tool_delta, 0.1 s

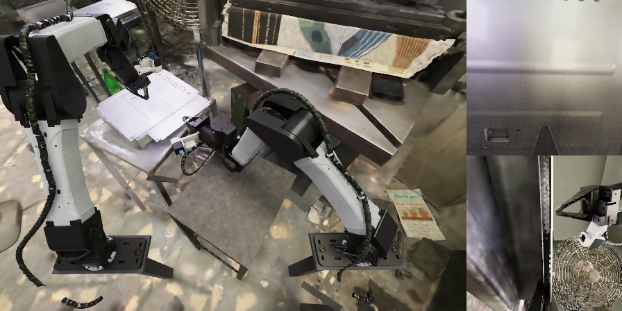R -158 511 493, -75 1 66, -1 -100 0, 2. L -302 475 566, 16 98 15, 77 -3 -63, 0. Camera 561, 1 83 56, 100 -1 0

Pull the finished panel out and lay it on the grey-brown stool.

R500500500500500500498 L509467498500516503501
